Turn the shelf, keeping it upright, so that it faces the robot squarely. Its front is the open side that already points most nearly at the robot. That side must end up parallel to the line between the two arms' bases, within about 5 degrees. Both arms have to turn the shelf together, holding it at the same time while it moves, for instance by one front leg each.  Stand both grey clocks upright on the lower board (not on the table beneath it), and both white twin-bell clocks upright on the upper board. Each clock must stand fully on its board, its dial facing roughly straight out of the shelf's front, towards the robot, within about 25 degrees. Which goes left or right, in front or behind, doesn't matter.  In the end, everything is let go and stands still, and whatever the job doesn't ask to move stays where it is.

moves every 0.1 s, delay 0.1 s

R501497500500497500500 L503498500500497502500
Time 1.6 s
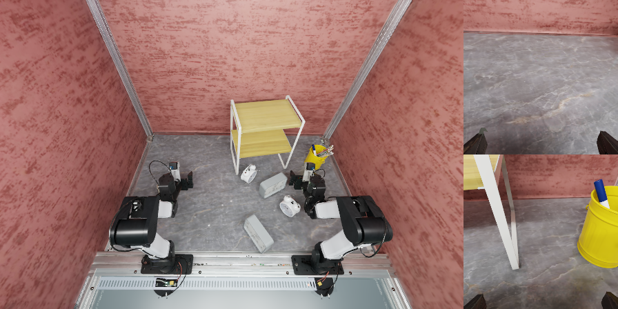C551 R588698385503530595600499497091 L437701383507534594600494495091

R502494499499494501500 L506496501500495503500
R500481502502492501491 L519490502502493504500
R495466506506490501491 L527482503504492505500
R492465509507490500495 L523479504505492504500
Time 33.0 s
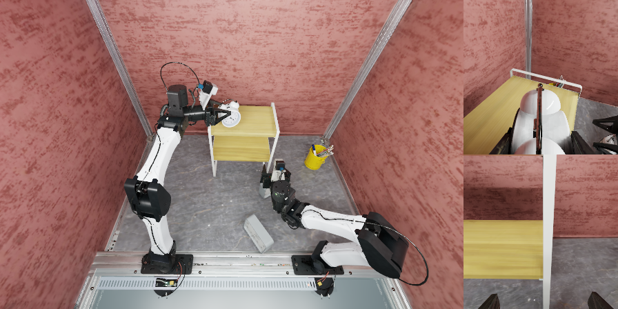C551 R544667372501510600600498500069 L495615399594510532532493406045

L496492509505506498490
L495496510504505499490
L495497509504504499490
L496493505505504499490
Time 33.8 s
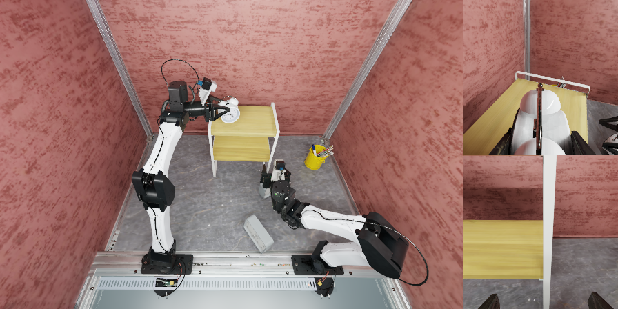C551 R544667372501510600600498500069 L494616406596508528528494404045

L496494504504503499490
L496493502505503499490
L496491498504502499490
L496490497505502499490
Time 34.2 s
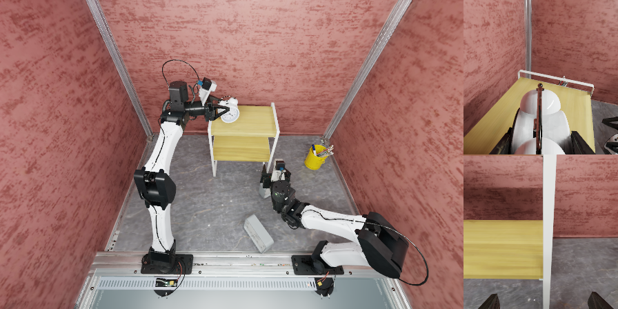C551 R544667372501510600600498500069 L494617408596508528528494404045

L496490497505502499490
L496490497505502499490
L496491497504502499490
L496491497504502499490
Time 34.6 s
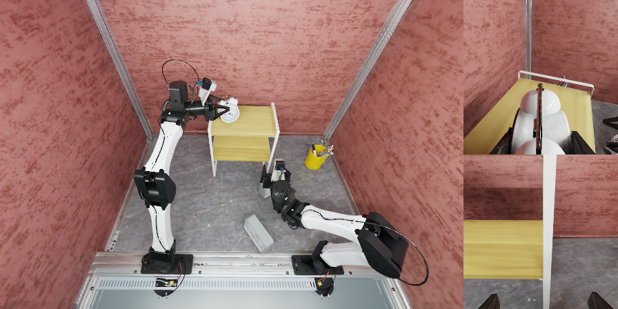C551 R544667372501510600600498500069 L494616408596508527528494404045

L497492497503502500490
L498492497503502500490
L498492497503502500490
L498495498502502500490
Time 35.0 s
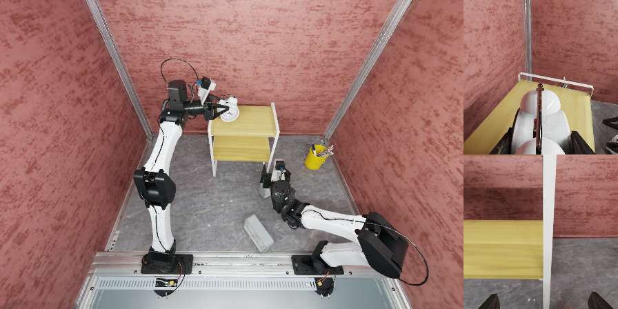C551 R544667372501510600600498500069 L494615407596507527528496404045

L498498499
L498498499
L498498499
L498498499
L498498499
L498498499
L498498499
L498498499
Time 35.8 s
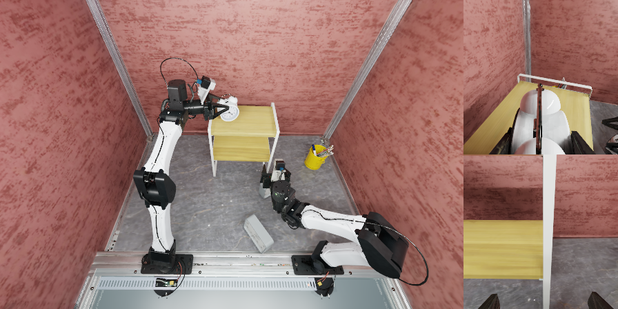C551 R544667372501510600600498500069 L493614407596507527527496404045

hold
hold
hold
hold
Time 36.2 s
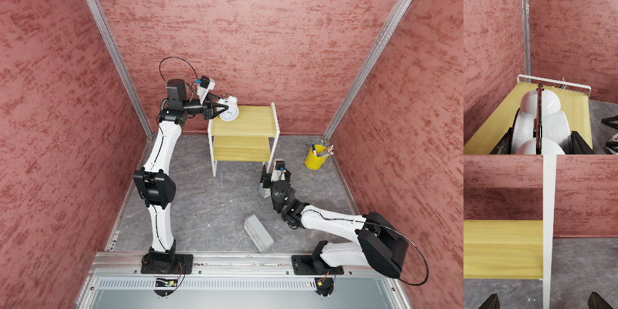C551 R544667372501510600600498500069 L493614407596507526526497404045

hold
R500506498496497499500 L500504500501500500490
R500511496493494498500 L499508500502500501490
R503517492487490497500 L499514499
R507522488483487497500 L498516498501499501490
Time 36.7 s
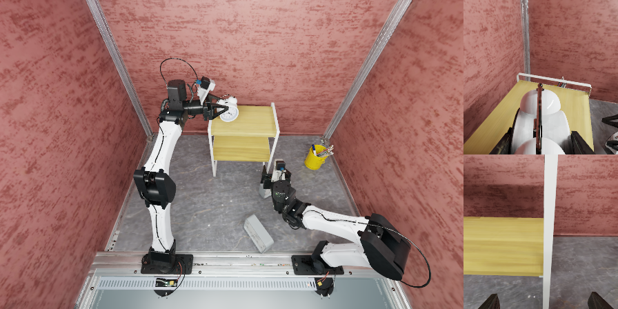C551 R544667371498513599600497502069 L493616408596507526526497403045

R511527484479485496500 L498512495
R512530481476483495500 L497509492501498502490
R511532478474482494506 L498509495
R510532476473481494506 L498509497497498501490
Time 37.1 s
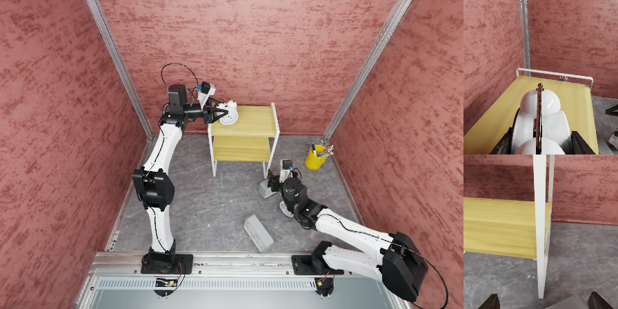C551 R550670367487527595599497514070 L493619407596507525525500403045

R509527475474480494505 L498507498496498501531
R508520474476480494500 L498507499496498501531
R508515472478479494500 L498505499495498501527
R507514470479478493500 L499503499496498501500
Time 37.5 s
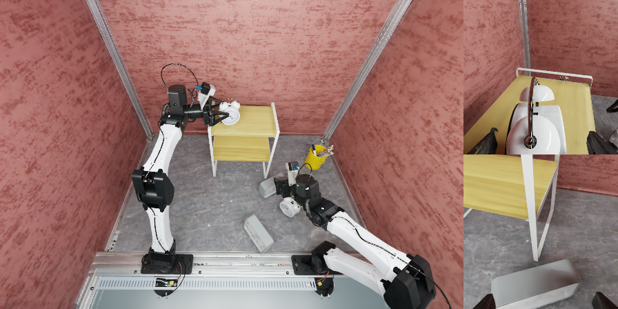C551 R557676362478549584596498527076 L493620407596507525525501403074

R508513468479477493500 L493500496496499501500
R508513467480477493500 L487498493496500501500
R508512466482476493500 L474496489497500501500
R507511466483476493500 L465496486497500500500
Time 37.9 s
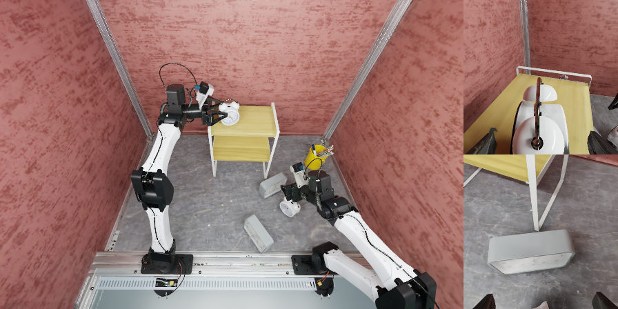C551 R563680356470565569591499540076 L490619406596508526526499403075

R502508471487479495500 L470495485497501500500
R502506471489480497500 L474493481
R503506471491482498500 L481493480
R505504473492483498500 L483493482498502500500
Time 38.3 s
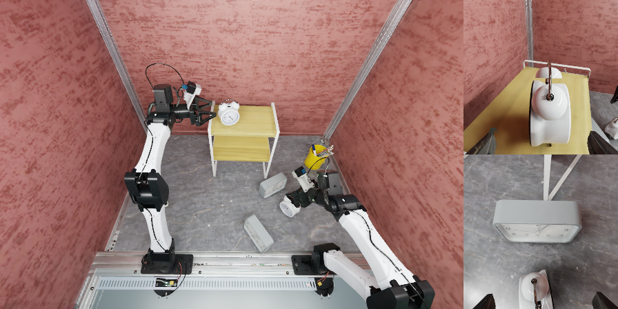C551 R567682348465575556585500553076 L479619406596509527527498404075

R503500476495486499500 L486491484
R501498479498488500500 L491492486499500500500
R499497481500490501500 L495492487
R499497484500492501500 L497492488
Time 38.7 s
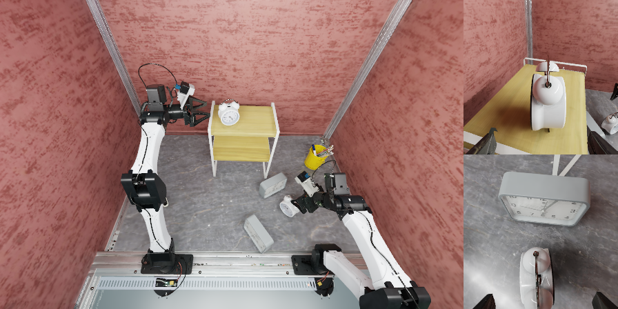C551 R571684343462579549580501560076 L474619404596509526527498404075

R498499485499493501500 L496492489
R497501488498494502500 L497492490500500500500
R498502489499495502500 L499494491
R500502489499497502500 L500496491
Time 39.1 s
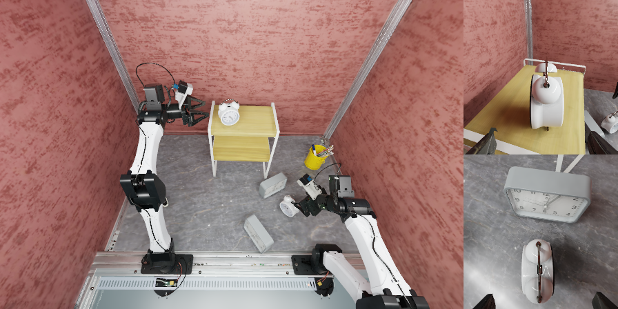C551 R572683340462578549578499562076 L473618404596509527527498404075

R499503490499497502500 L501496491
R497504491498497502500 L501496491
R495505492497496502500 L501496491
R495504493497496502500 L501496491
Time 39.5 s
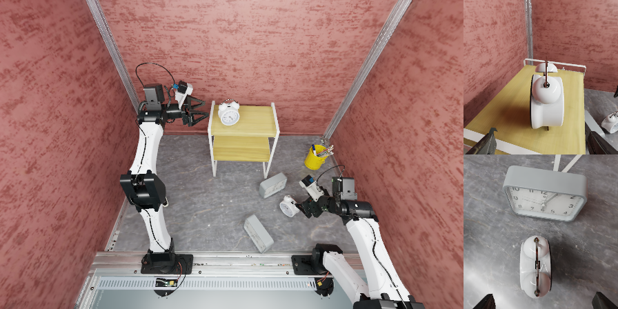C551 R574682339462577551578498562076 L473617404596509527527499404075

R495504494497497503500 L501496491
R495504494497497503500 L501497492
R495504494497497503500 L501500495
R494504494497497503500 L500504499
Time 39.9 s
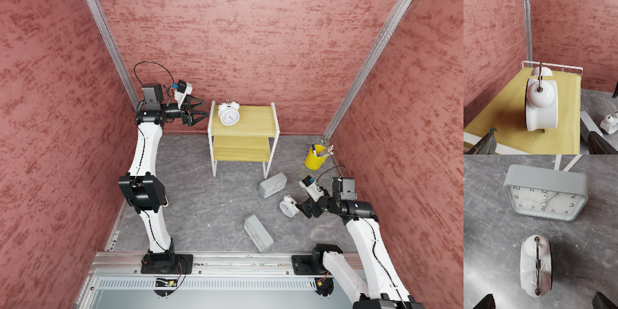C551 R574682339462577551578498562076 L473615401596508527527500404075

R495504494497497502500 L500506502
R495504494497497502500 L500505503
R495504494497497502500 L500505503
R495504495498497502500 L500505503
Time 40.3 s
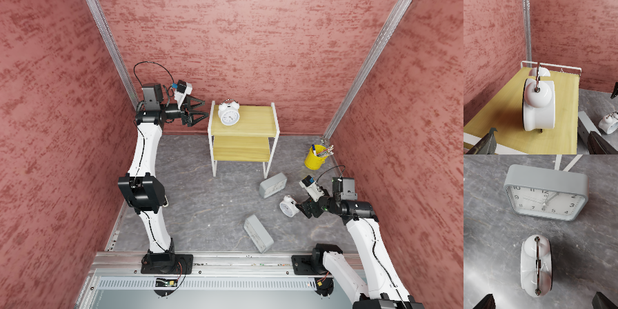C551 R573682339462577550578498563076 L473615401596508526527499404075

R495504495498497502500 L500505503
R495503495498498502500 L500505503
R496502496498498502500 L500505503
R496502496498498502500 L500505503
R497502496498498502500 L500505503
R496502496498498502500 L500504503
R496502497498498502500 L500504502
R496502497498498502500 L500503502
R496502497498498502500 L500503502
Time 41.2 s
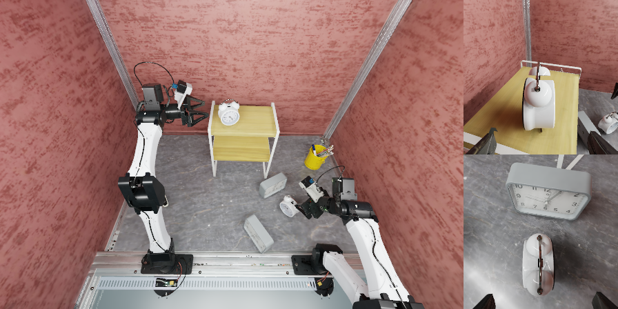C551 R573683338461578550578498563076 L473616401596509526527498404075

R496501497499498502500 L500503502
R496501497499498502500 L500502502
R496502497498498502500 L500502502
R496502497498498502500 L500502502
R496502497498498502500 L500502502
R495506501501499502500 L500502502
R494510505503501503500 L500502502
R492522508504501504500 L500502502
R490528511506502505500 L500502502
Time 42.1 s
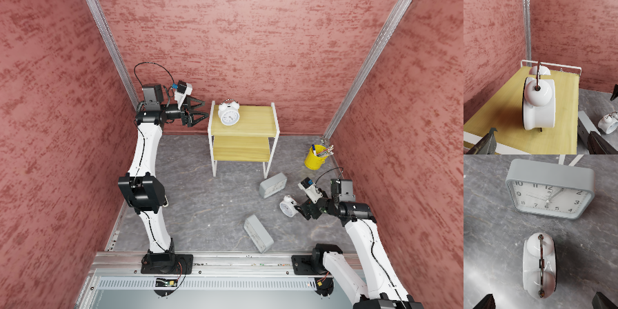C551 R573686338460577550578499563076 L473616401596509526527498404075

R490531512506502505500 L500502502
R491529513507501504500 L500502502
R494523515507501503500 L500502502
R495520514507501503500 L500502502
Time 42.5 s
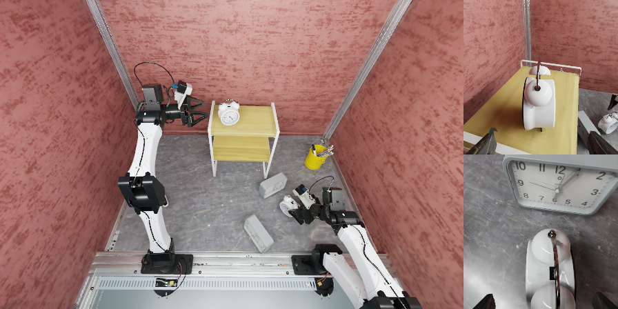C551 R570699338458575551577501563076 L473616401596509526527498404075

R496515511505501503500 L500502502
R496512507503501502500 L500502502
R496506506 L500502502
R497502505 L500502502
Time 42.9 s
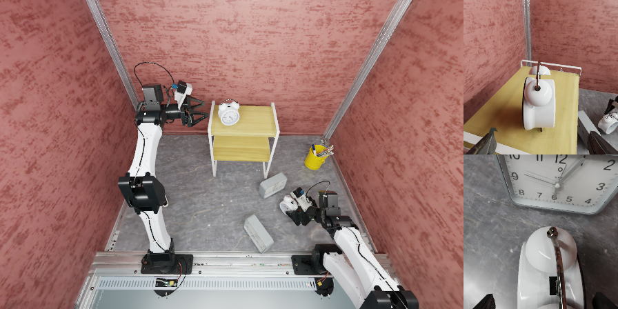C551 R569704340457572554578500563076 L473616401596509526527498404075

R499500504501501501460 L500502502
R499500503501501501460 L500502502
R499501501500501501460
R499501501500501501460
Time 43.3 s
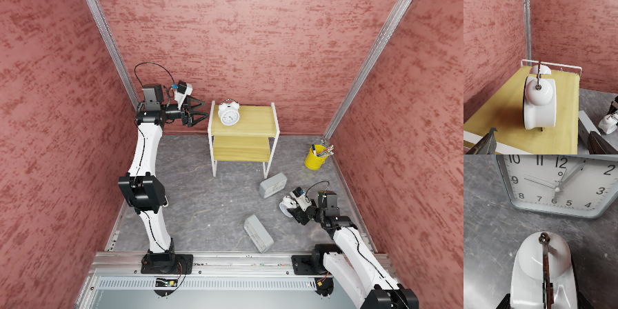C551 R569704341456571555578499563046 L473616401596509526527498404075

R499502501499501500460
R499502500499500500460
R499497498498500500490
R500491495496500501490
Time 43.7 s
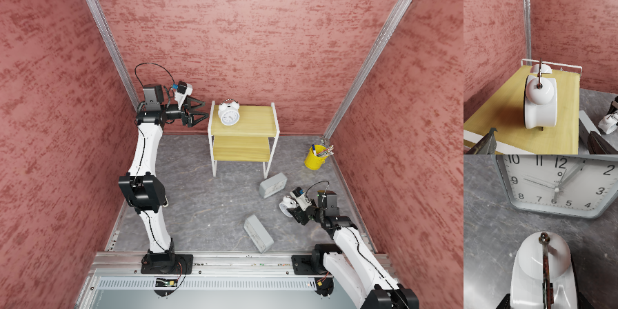C551 R568704341456571555578499563046 L473617401596509526527497404075

R499477494496499500490
R499463495497498500490
R500460509496493497490
R504463522494488495490
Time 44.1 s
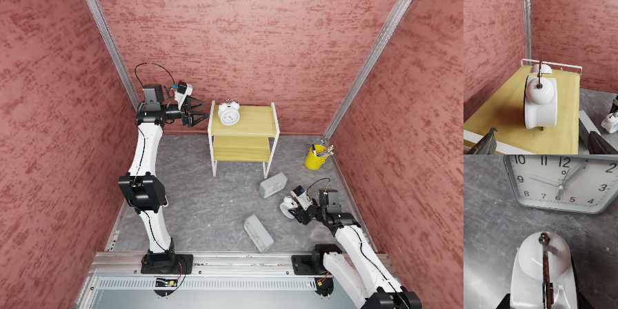C551 R569699339457574551578502563046 L473617401596509526527497404075

R509481532492485495490
R511496535492484497490
R508500528495484499490
R513491526507488502490
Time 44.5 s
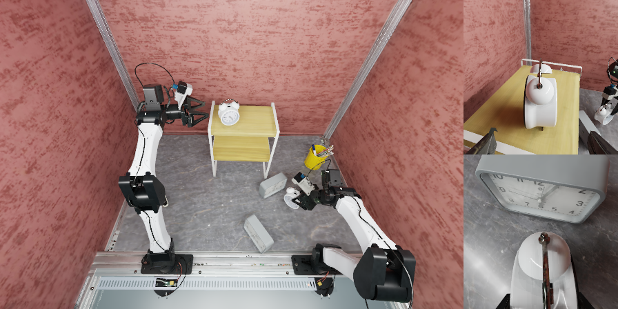C551 R573696349458583537572506569046 L473617401596509526527497404075

R520484527517493504490
R518484521517496505490
R519491522516498507490
R521500522514499509490
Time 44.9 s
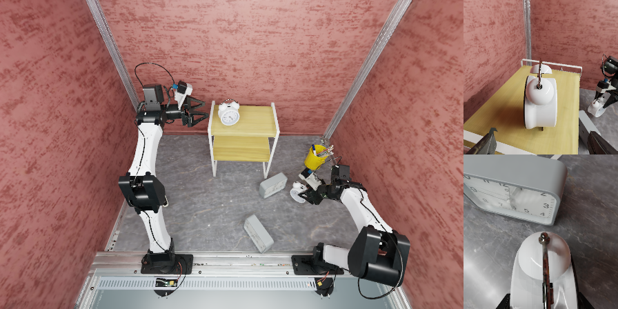C551 R582695356457580543572501570046 L473617401596509526527498404075

R515502518511499509490
R508509512508499507490
R498511509507497505490
R494515506505496504490
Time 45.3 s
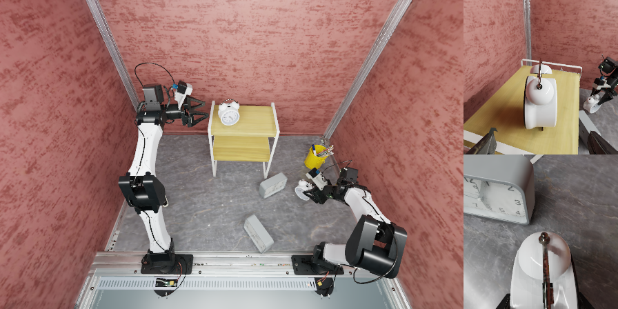C551 R589698359456575550575500567046 L473617401596509526527498404075

R495517504504497504490
R494513504503497504490
R494511503503497504490
R494508502502497503490
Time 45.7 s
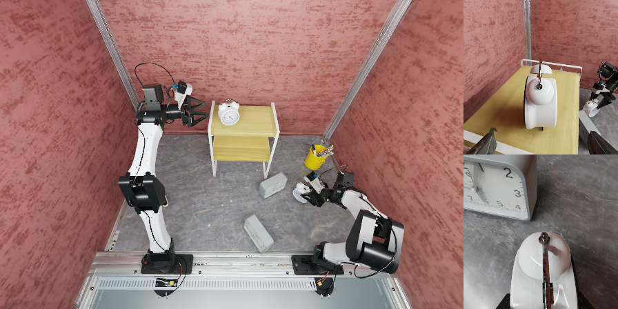C551 R589704360454573550574500567046 L473617401596509526527498404075

R495507499500498503490
R497506498499499502523
R497505497498499502523
R496502499501498505521
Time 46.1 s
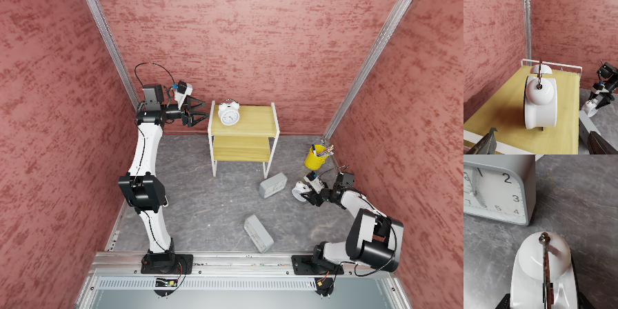C551 R588704361453571552573499568057 L473617401596509526527498404075

R495499501505497507500
R493496502511497512500
R493494503516496516500
R494491503520496518500
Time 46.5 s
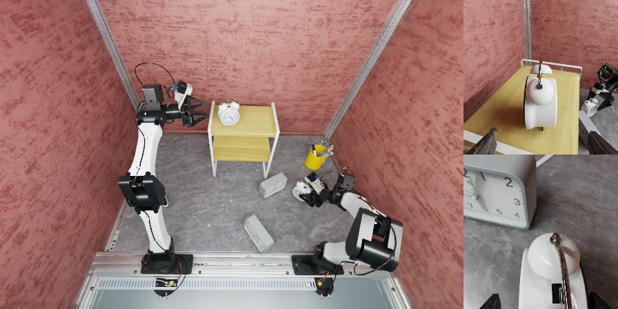C551 R588705361450566555573499568067 L473617401596509526527498404075

R494487505523496520500
R494486505523496520500
R494485505523496520500
R496484505521496518500
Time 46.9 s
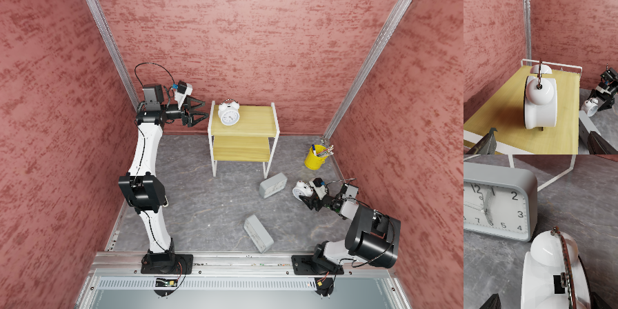C551 R588705360441546566574498568067 L473617401596509526527498404075

R497484504520496517500
R497485503517496514500
R497486502514496511500
R497486501511497508500
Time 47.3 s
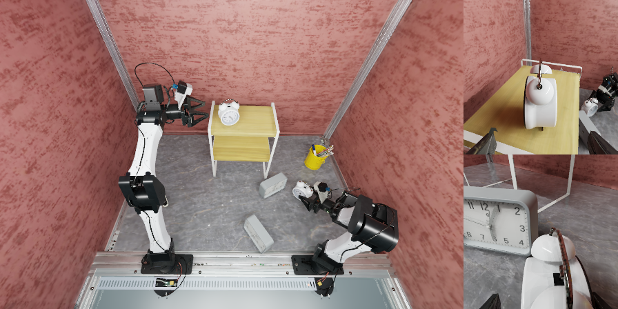C551 R588705360435526571574501567067 L473617401596509526527498404075

R498488501509497506500
R498493499506498506500
R497497498503498505500
R497497497501498504500
